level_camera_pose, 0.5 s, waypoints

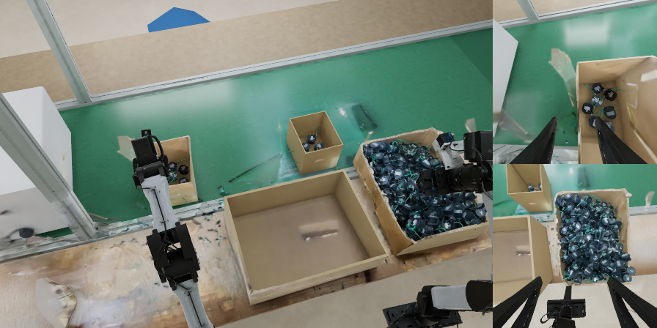R 509 891 543, -8 88 47, 98 0 18, 95. L -303 1045 695, -25 74 62, 96 12 23, 55. Camera 1205, 0 83 56, 100 0 0
R627723386492588547598500518095 L424761424475574562596512523055

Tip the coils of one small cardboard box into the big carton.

L424774425476575562596512523054
